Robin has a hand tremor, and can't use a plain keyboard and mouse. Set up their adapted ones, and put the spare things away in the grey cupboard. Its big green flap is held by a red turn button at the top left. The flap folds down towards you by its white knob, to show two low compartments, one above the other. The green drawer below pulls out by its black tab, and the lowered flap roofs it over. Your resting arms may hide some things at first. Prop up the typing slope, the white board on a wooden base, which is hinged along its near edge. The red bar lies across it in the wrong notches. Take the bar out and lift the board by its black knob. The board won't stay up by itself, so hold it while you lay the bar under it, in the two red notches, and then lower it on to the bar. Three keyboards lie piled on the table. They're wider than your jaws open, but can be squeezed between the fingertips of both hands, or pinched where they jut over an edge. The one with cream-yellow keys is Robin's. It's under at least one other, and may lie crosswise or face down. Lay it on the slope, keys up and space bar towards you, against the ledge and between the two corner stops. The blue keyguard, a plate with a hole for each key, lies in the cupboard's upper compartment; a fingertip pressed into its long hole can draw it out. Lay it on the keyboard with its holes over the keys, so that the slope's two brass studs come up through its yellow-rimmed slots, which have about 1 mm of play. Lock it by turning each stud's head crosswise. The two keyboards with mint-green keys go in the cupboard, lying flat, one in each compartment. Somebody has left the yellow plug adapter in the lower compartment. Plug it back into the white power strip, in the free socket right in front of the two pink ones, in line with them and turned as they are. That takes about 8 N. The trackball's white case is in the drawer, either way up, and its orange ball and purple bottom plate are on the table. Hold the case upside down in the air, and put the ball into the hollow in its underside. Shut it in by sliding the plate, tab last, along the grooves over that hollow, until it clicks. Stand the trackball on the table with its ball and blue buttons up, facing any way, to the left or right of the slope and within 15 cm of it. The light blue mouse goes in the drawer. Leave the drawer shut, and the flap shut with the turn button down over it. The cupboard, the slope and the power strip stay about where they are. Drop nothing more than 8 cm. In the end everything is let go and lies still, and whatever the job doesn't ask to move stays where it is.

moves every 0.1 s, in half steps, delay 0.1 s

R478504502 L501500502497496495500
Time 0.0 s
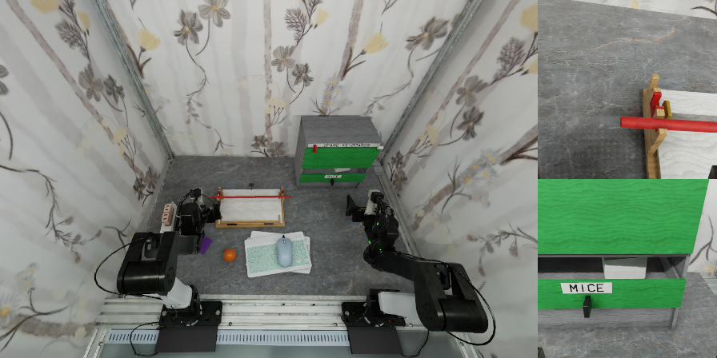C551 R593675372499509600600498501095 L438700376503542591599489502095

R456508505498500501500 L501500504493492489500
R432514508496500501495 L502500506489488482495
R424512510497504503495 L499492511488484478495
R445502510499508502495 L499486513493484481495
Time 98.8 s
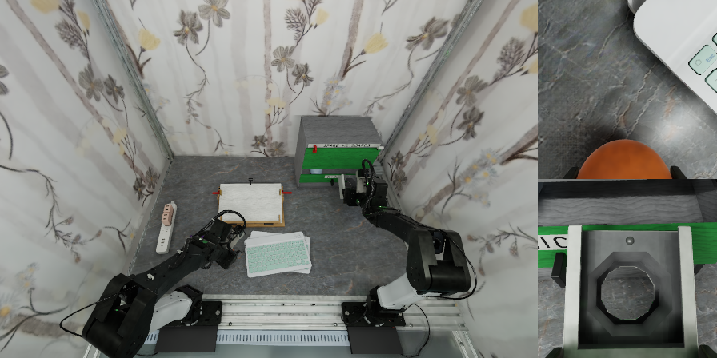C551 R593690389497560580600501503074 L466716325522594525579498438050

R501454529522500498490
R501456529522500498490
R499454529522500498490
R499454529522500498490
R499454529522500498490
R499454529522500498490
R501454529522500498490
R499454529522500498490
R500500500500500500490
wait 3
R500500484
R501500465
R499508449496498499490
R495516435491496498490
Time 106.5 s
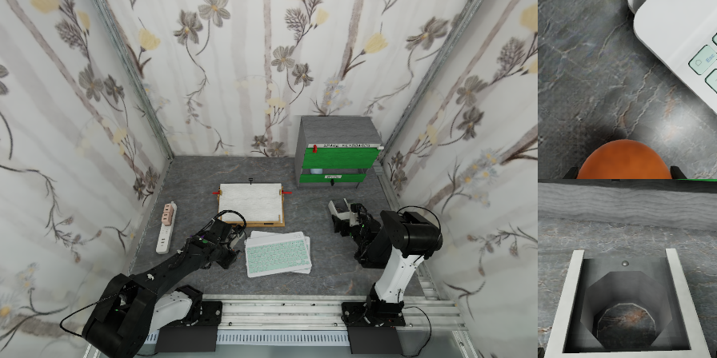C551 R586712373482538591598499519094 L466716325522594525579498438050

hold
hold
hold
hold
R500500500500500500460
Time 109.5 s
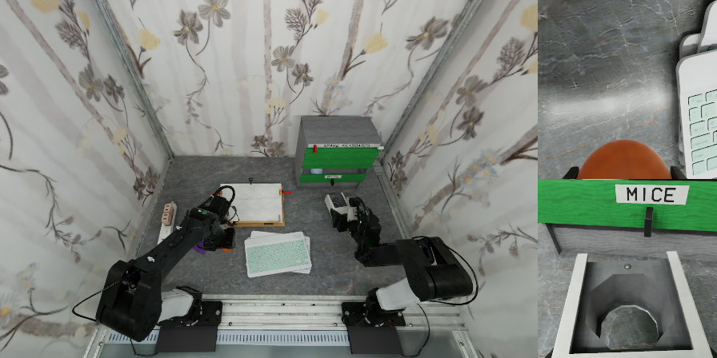C551 R577698370480537591598503520075 L465701328519598507598481498050

R434468468502498506490 L502484485471466493500
R438480462 L502484483471466493500
R435494457497500505490 L503484481469466494500
R457498470 L501490481474474496500
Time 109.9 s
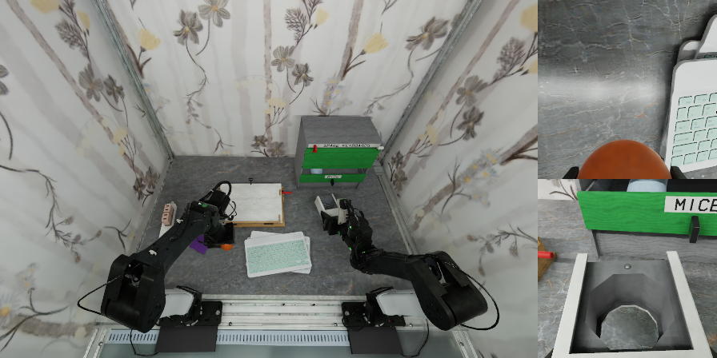C551 R564693364476536590597506524075 L465697329521598502597479515050

R460494473501502502490 L503490481474474496500
R453492471503502503490 L503490481474472495500
R434490460505496503490 L504484484472468495500
R451488471505496503490 L504490484476474496500
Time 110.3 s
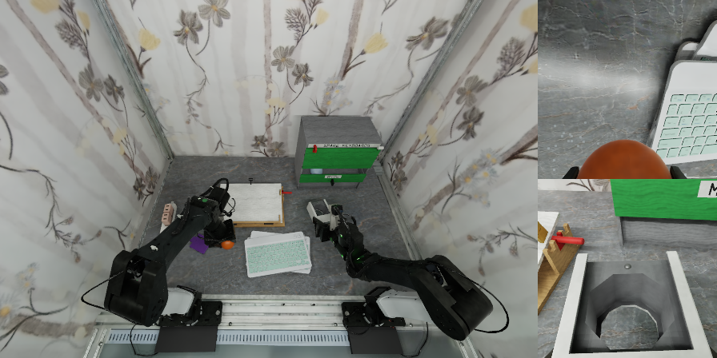C551 R555694358473537589596507526075 L466695329523597498594479528050

R456486474505498503490 L506488484474474496500
R452488473505496503490 L506488482472472495500
R432490460505492503490 L506484484469468494500
R447492473505492503490 L504490484474474495500
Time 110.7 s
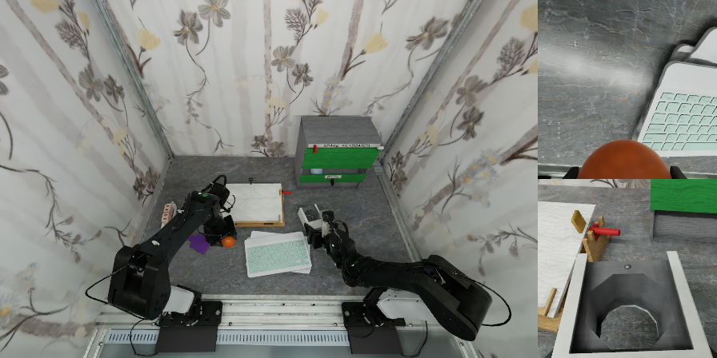C551 R544694350467536587594507533075 L467692330525597494588479542050

R450494476505492503490 L506490482474474495500
R446494475505490503490 L508488481472472495500
R427492465507486502490 L508484483470468496500
R438486475507488504490 L506488484474474496500
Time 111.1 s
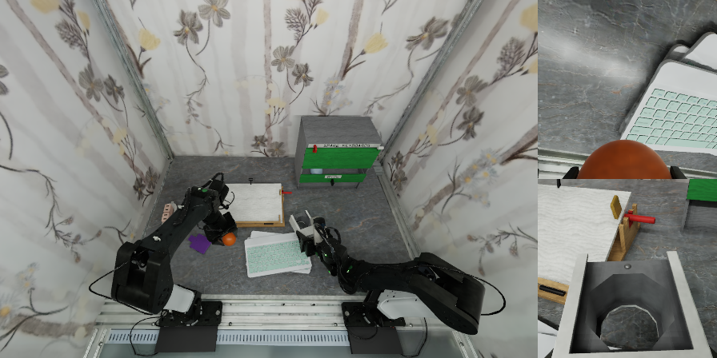C551 R538696345462538584592506539075 L468690331528596491583480552050

R435482482508486506490 L506488482472474495500
R428474484510484508490 L505488480470472496500
R408474473511478510490 L508484483467468494500
R423472481511482510490 L506488482472474495500
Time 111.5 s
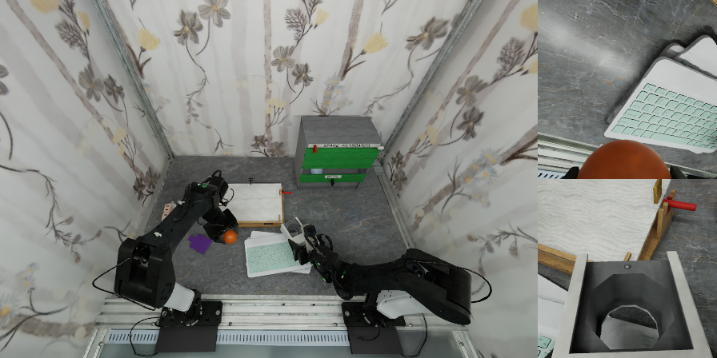C551 R530699339455540580588504548075 L470688332531594488576483562050

R423472481511480510490 L505486480472472495500
R418472480510476508490 L505484480470470496500
R403476470510470506490 L508482481467466494500
R391480464510462506490 L508482483467466494500
